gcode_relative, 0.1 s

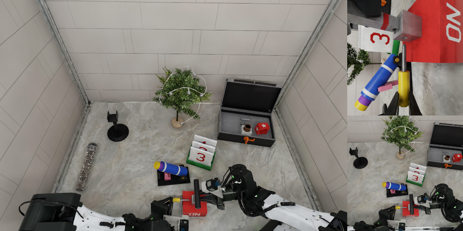R 140 -50 124, 1 93 -38, -100 0 -2, 18. L 134 58 82, 76 -50 -43, -49 -1 -87, 15. Camera -129 54 922, 65 -1 -76, 0 -100 1

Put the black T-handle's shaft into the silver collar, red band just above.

T1 G91 G1 X-0.2 Y0.0 Z-1.5 A0.0 B0.0 C0.0 S2.6
T2 G91 G1 X0.0 Y0.0 Z0.0 A0.0 B0.0 C0.0 S0.0
